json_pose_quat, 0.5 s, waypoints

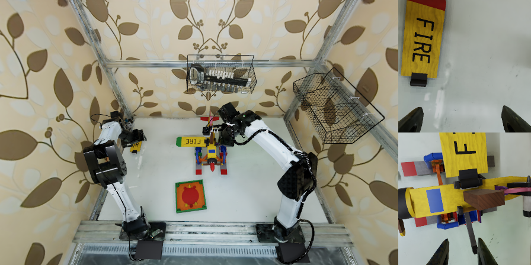R 365 -54 219, 31 26 -91, 95 -13 29, 30. L 432 408 117, 32 -19 -93, 23 -94 27, 85. Camera -124 31 871, 64 3 -77, 2 -100 -2
{"right": {"position": [0.365, -0.054, 0.219], "rotation": [0.009, 0.721, 0.661, 0.209], "gripper": 0.030}, "left": {"position": [0.432, 0.408, 0.117], "rotation": [0.116, 0.972, 0.135, 0.151], "gripper": 0.085}}

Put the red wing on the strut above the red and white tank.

{"right": {"position": [0.365, -0.054, 0.220]}, "left": {"position": [0.470, 0.471, 0.074], "rotation": [0.000, 0.984, 0.035, 0.174], "gripper": 0.088}}
